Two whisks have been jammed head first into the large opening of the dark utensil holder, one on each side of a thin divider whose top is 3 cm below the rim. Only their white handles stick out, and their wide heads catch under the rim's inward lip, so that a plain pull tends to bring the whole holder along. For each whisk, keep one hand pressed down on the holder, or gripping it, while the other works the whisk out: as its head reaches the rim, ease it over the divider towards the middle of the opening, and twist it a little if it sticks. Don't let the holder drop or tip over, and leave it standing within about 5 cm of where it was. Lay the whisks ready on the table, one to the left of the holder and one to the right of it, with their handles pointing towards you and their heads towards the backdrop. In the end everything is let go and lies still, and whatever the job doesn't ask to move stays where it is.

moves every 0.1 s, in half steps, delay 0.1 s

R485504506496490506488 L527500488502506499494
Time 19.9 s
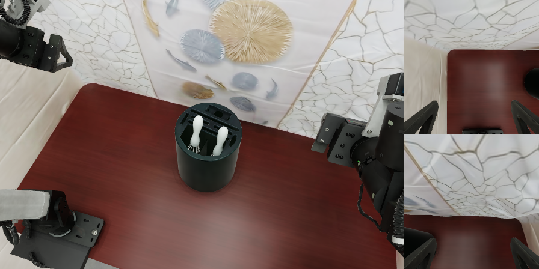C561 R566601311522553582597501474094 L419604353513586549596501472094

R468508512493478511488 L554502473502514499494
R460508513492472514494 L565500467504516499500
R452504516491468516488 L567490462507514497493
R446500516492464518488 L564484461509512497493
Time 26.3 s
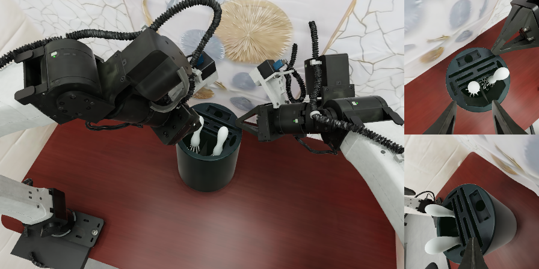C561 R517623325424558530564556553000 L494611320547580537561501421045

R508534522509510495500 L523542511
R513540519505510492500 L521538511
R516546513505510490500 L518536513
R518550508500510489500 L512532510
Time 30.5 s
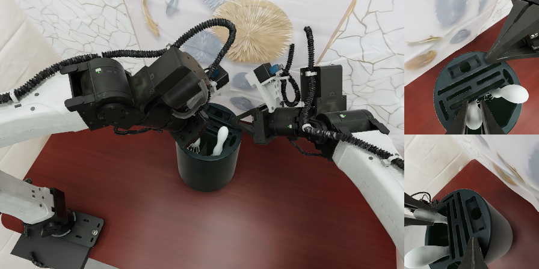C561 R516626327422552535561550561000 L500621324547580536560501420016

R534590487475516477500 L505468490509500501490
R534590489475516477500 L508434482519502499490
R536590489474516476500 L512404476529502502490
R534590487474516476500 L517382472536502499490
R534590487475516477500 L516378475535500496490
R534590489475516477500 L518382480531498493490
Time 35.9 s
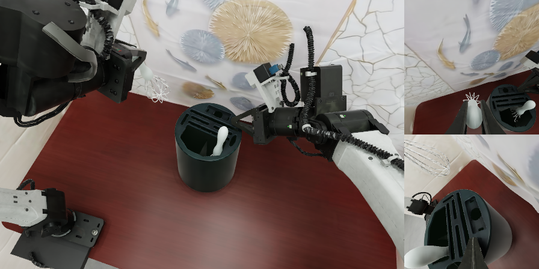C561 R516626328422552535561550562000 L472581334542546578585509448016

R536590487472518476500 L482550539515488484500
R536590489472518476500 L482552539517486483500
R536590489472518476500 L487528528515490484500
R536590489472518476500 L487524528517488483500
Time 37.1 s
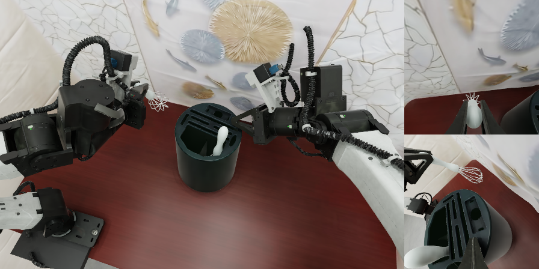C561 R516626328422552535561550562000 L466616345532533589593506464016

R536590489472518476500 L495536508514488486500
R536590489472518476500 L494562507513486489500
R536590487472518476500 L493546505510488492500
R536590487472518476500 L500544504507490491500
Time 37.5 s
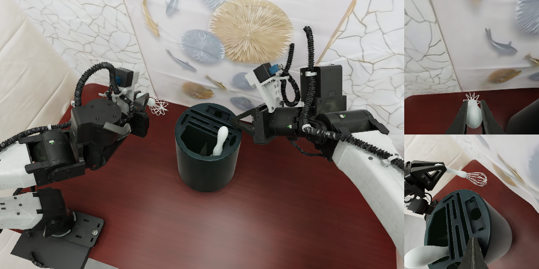C561 R516626328422552535561550562000 L465626346529529591595506468016

R536590487472518476500 L501546502508490488500
R536590489472518476500 L500560500505490490500
R536590489472518476500 L497570497498492494500
R536590489472518476500 L496558495495492493500
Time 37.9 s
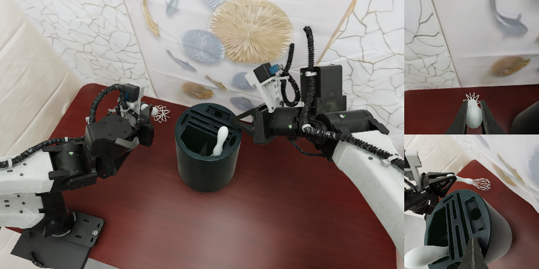C561 R516626328422552535561550562000 L465637346527528592595506471016

R536590487472518476500 L492554484489492493500
R536590487472518476500 L488572468479496501500
R536590487472518476500 L482586445469500509500
R536590489472518476500 L475598428461502517500
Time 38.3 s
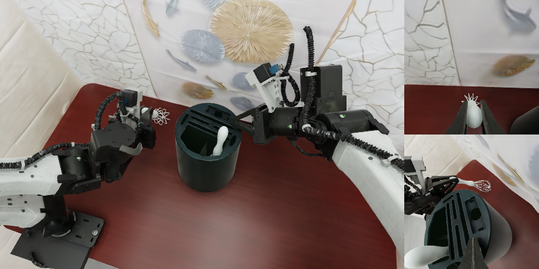C561 R516626328422552535561550562000 L465639345524526594597499476016

R536590489472518476500 L469608416455504521509
R536590489472518476500 L461608412452502524500
R536590489472518476500 L456604410446502527500
R536590489472518476500 L451596409443500530500
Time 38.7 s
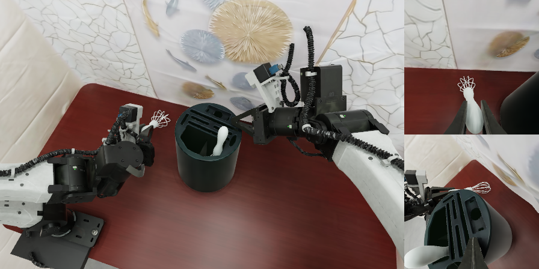C561 R516626328422552535561550562000 L464647335525538589596497474018

R536590487472518476500 L447594411439500531500
R536590487472518476500 L450586412436500528500
R536590487472518476500 L455588425436498528500
R536590489472518476500 L458592433436498528500
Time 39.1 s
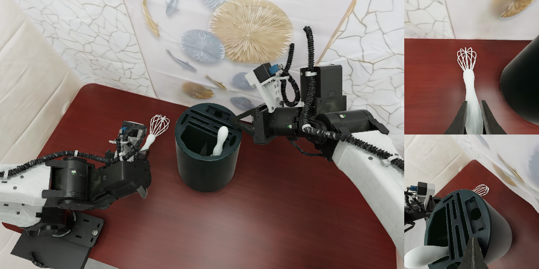C561 R516626328422552535561550562000 L461658323523561576596498473017

R536590489472518476500 L462572450452498524500
R536590489472518476500 L470566460458500520500
R536590487472518476500 L474558469464500518500
R536590487472518476500 L475562473466500519500
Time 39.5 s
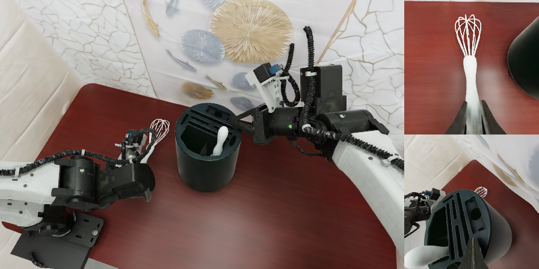C561 R516626328422552535561550562000 L459667317518578560596499473017

R536590489472518476500 L476554477472500517500
R536590489472518476500 L480548480475500514500
R536590489472518476500 L481542484481502511500
R536590487472518476500 L479540484483502513500
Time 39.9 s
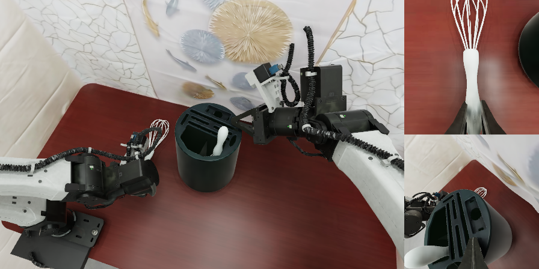C561 R516626328422552535561550562000 L458673315514585551597499474016

R536590487472518476500 L477538485485504512500
R536590487472518476500 L476538488486504514500
R536590489472518476500 L476536488488504513500
R536590489472518476500 L476536488488504513500
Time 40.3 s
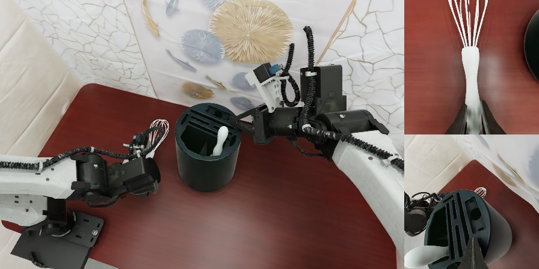C561 R516626328422552535561550562000 L458677315514587547597498474016

R536590489472518476500 L476528488490502512500
R536590487472518476500 L476524488492502512500
R536590487472518476500 L476520488493502511500
R536590489472518476500 L475518490493502511500
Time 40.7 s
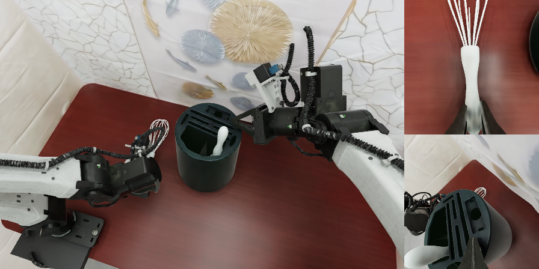C561 R516626328422552535561550562000 L458679315514588545597498474016

R536590489472518476500 L474518488494502513500
R536590489472518476500 L474518488494502513500
R536590487472518476500 L474518488494502513500
R536590487472518476500 L474516488494502513500
R536590487472518476500 L474516488494502513500
R536590489472518476500 L474516488494502513500
R536590489472518476500 L474516488494502513500
R536590489472518476500 L474516488494502513500
R536590487472518476500 L474516488494502513500
R536590489472518476500 L475516490494502513500
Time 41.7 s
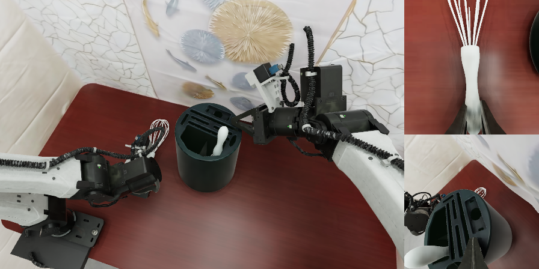C561 R516626328422552535561550562000 L458679315514588545597498474016

R536590489472518476500 L479512491495502510500
R536590489472518476500 L485508493496502508500
R536590487472518476500 L488504496498502505500
R536590487472518476500 L488504496498500505500
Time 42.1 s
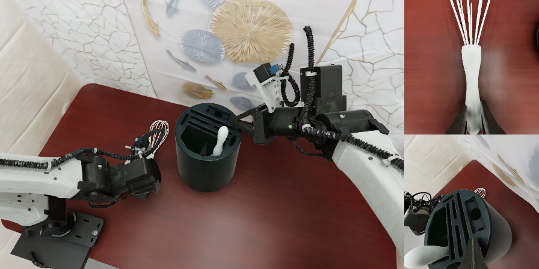C561 R516626328422552535561550562000 L457680314512589544596500473016

R536590489472518476500 L488504496498500505500
R536590489472518476500 L488504496498500505500
R536590489472518476500 L488504496498500505500
R536590487472518476500 L488504496498500505500
R536590487472518476500 L488504496498500505500
R536590487472518476500 L488504496
R536590489472518476500 L488504496498500505500
R536590489472518476500 L488504496498500505524
R536590489472518476500 L488504496498500505524
R536590487472518476500 L488504496498500505513
R536590489472518476500 L489504498
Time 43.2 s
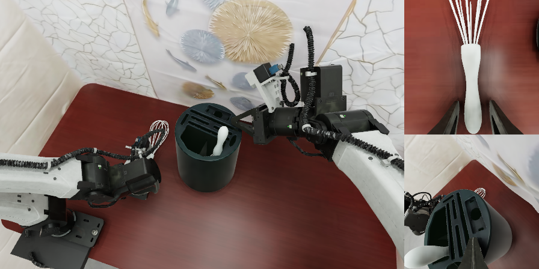C561 R516626328422552535561550562000 L457680314512589543596500472039

R536590489472518476500 L489504498
R536590489472518476500 L489504498
R536590487472518476500 L490466497501508502500
R536590487472518476500 L492428496501520497500
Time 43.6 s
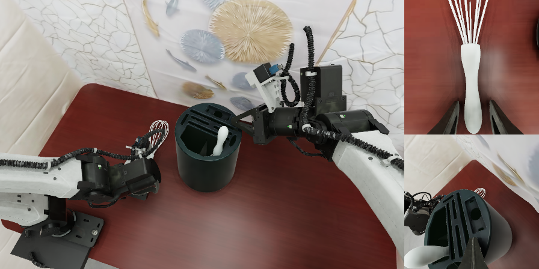C561 R516626328422552535561550562000 L456680313512590543596501472039

R536590489472518476500 L506398498504530492500
R536590489472518476500 L529380504508538482500
R536590489472518476500 L546382502510546481500
R536590487472518476500 L546390498510550481500
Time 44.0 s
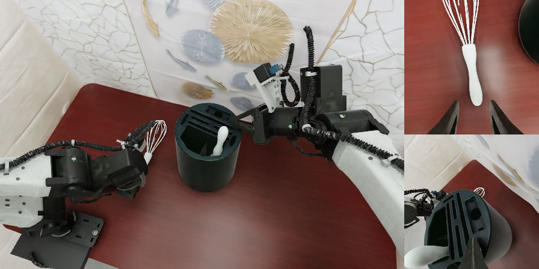C561 R516626328422552535561550562000 L454669312518590540591500459039

R536590487472518476500 L549392494509552479506
R536590487472518476500 L552390496511554477506
R536590489472518476500 L556386496512554474506
R536590489472518476500 L558382495513556472500
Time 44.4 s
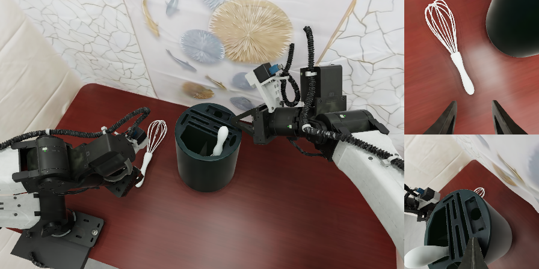C561 R516626328422552535561550562000 L457658310530589534579497439046

R536590489472518476500 L559380493512556470500
R536590487472518476500 L559378493514558469500
R536590487472518476500 L560376490513558467500
R536590487472518476500 L558374489513558467500
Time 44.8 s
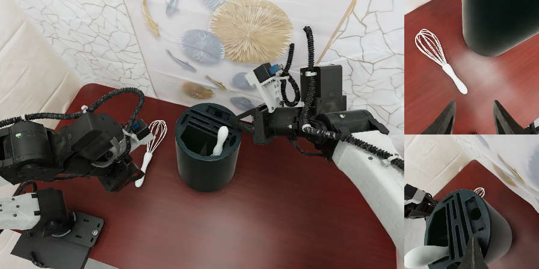C561 R516626328422552535561550562000 L461646309543587526561493421048

R536590489472518476500 L558372489513558467506
R536590489472518476500 L558376489513560467506
R536590489472518476500 L560378490513560467506
R536590487472518476500 L563384491512558470500
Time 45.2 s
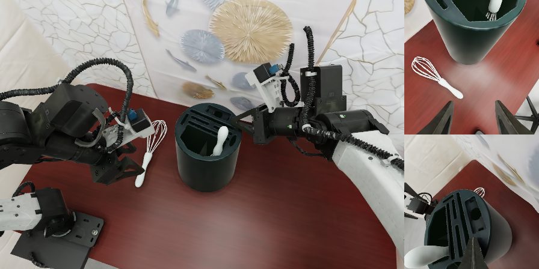C561 R516626328422552535561550562000 L466631307556582515539490408054

R536590487472518476500 L580388502512554470500
R536590487472518476500 L593392514514550469500
R536590489472518476500 L602404526512540470500
R536590489472518476500 L602414534513532472500
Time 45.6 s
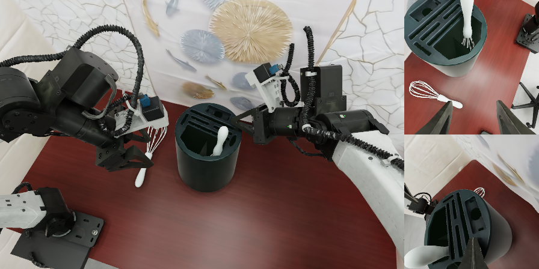C561 R516626328422552535561550562000 L475622308561579500516487402056

R536590489472518476500 L596418535513526472500
R536590489472518476500 L598420538513524472500
R536590487472518476500 L601422541513522472500
R536590487472518476500 L593428538514520474500
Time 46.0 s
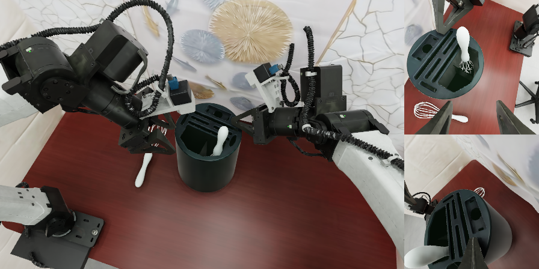C561 R516626328422552535561550562000 L487616312563577492504487401056

R536590487472518476500 L591444532512518474500
R536590489472518476500 L589458527512516476500
R536590489472518476500 L587480517511514477500
R536590489472518476500 L585490511512510476500
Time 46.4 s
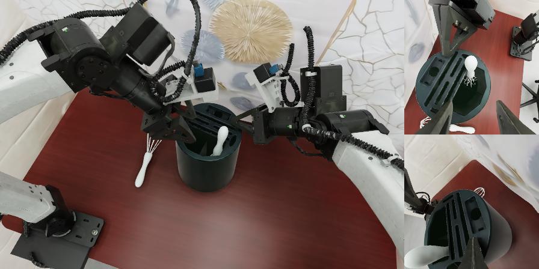C561 R516626328422552535561550562000 L496616317563576488498487401056

R536590487472518476500 L573480507514508474500
R536590487472518476500 L570484506514506474496
R536590487472518476500 L568490511511502477500
R536590489472518476500 L568496511509500478500
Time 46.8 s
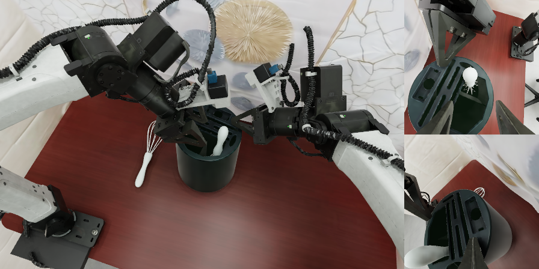C561 R516626328422552535561550562000 L501618316564575487494488401054

R536590489472518476500 L562490513509500478500
R536590489472518476500 L559486514511498479500
R536590487472518476500 L559480514511498479500
R536590487472518476500 L559482514511498479500
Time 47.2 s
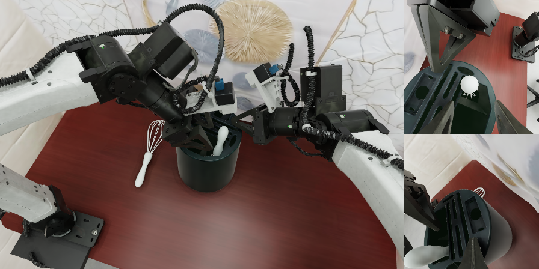C561 R516626328422552535561550562000 L505622315565575486493487401053

R536590489472518476500 L557484515510498481500
R536590489472518476500 L555486516510498481500
R536590489472518476500 L555486516512498481500
R536590489472518476500 L551482517512496481500
